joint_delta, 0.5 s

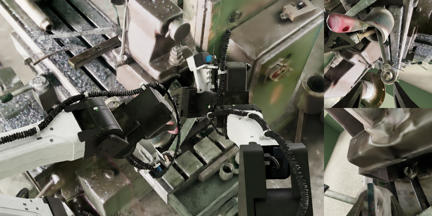R joints 32 129 91 -1 -44 9, 415 175 109, 9 89 -45, 75 -36 -55, 39. L joints -30 62 50 -50 -38 92, 263 199 189, 62 36 -70, -77 47 -44, 46. Camera -111 -102 891, 50 30 -81, 51 -86 0

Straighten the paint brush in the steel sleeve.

R502502515484495487499 L500500500500500500501
